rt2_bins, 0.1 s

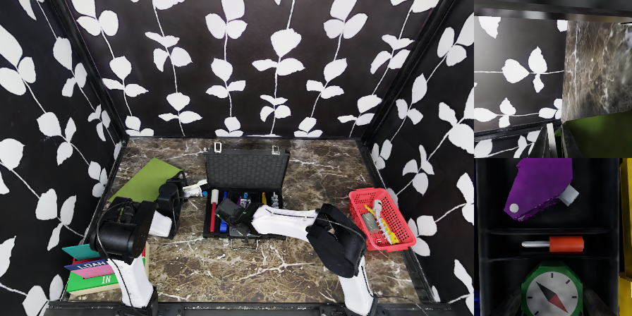R 285 14 21, 41 -2 -91, -4 -100 0, 50. L 450 254 107, 98 -2 -21, -21 -2 -98, 13. Camera -114 51 893, 64 -1 -77, 0 -100 1

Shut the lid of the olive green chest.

0 128 128 128 128 128 128 228 128 128 126 130 128 128 219
